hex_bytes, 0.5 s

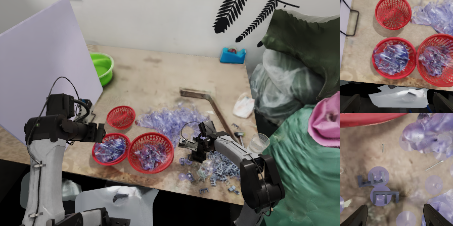R 121 821 411, -41 89 17, 20 -10 98, 72. L -296 562 364, 4 87 50, 100 -1 -6, 92. Camera 879, 1 77 64, 100 -1 0

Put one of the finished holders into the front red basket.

80280980480A7ED7FA36F800800800800800800000
